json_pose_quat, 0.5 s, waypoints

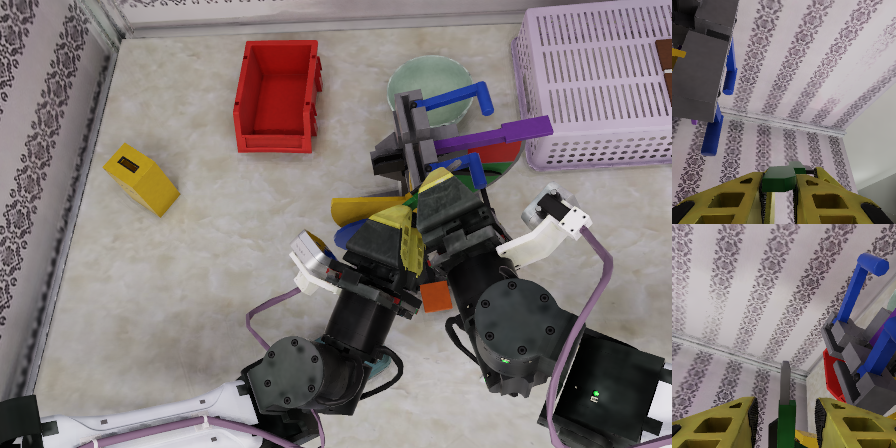R 270 -6 324, 95 30 -7, 6 -38 -92, 29. L 248 33 297, 90 -38 20, -6 35 93, 13. Camera -2 15 853, 40 14 -91, 6 -99 -13
{"right": {"position": [0.270, -0.006, 0.324], "rotation": [0.463, -0.662, 0.308, -0.503], "gripper": 0.029}, "left": {"position": [0.248, 0.033, 0.297], "rotation": [0.703, 0.466, 0.428, 0.325], "gripper": 0.013}}

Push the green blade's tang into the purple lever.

{"right": {"position": [0.251, -0.022, 0.321], "rotation": [0.444, -0.658, 0.321, -0.516], "gripper": 0.030}, "left": {"position": [0.248, 0.034, 0.297], "rotation": [0.705, 0.464, 0.430, 0.320], "gripper": 0.000}}
